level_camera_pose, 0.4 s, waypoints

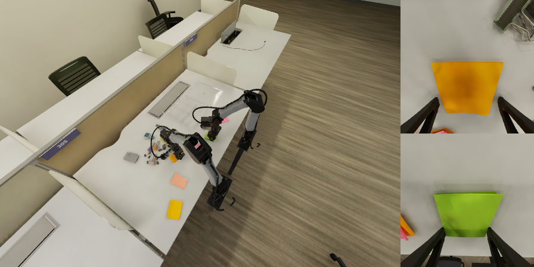R 102 994 610, 0 100 -1, 49 1 87, 70. L -169 1002 469, 2 100 -1, -60 2 80, 92. Camera 1016, 0 84 54, 100 0 0
R525748403500600499549501587070 L458751367502600499440502580092

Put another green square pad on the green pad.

R525748403500600499549501587093 L458751367502600499440502580061
